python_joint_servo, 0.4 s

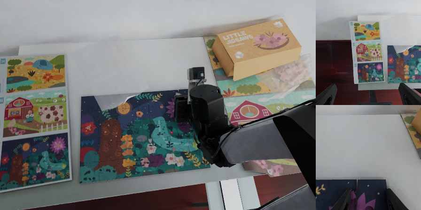R joints 17 101 22 42 14 10, 359 -161 16, 81 0 -59, -1 -100 0, 56. L joints 13 76 97 -84 7 11, 275 272 316, 47 -2 -88, 0 -100 2, 95. Camera 78 12 582, 41 -13 -90, -13 -99 8
right.servo_j([0.300, 1.769, 0.375, 0.741, 0.246, 0.183])
right.gripper.move(0.056)
left.servo_j([0.221, 1.334, 1.697, -1.458, 0.124, 0.188])
left.gripper.move(0.095)

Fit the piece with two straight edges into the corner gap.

right.servo_j([0.303, 1.769, 0.381, 0.737, 0.247, 0.183])
right.gripper.move(0.052)
